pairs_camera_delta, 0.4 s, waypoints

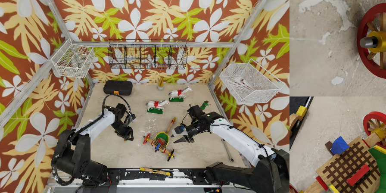R 167 240 644, -76 55 35, -26 -74 62, 32. L -92 259 713, 44 74 52, 73 5 -68, 37. Camera 799, 0 -63 -78

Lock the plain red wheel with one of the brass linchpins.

R: rotation rx=-0.1 ry=+0.0 rz=+0.0 grip=+1 | L: position x=-56 y=+0 z=+21 rotation rx=+25.4 ry=+22.0 rz=+19.2
